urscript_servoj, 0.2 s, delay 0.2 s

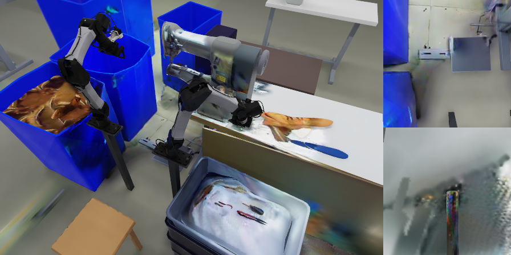R joints -50 106 70 -31 -27 -48, 328 -494 64, 58 4 -81, 6 -100 -1, 38. L joints 11 76 99 -85 8 11, 271 267 306, 47 -3 -88, -2 -100 2, 92. Camera -596 -645 1021, 59 30 -75, 45 -89 0
servoj([-0.8709, 1.8439, 1.2143, -0.5337, -0.4778, -0.8370]) # right
rq_move(150) # right
servoj([0.2005, 1.3271, 1.7330, -1.4869, 0.1313, 0.1888]) # left
rq_move(0) # left

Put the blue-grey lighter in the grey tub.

servoj([-0.8380, 1.9524, 1.2147, -0.4185, -0.4623, -0.8058]) # right
rq_move(151) # right
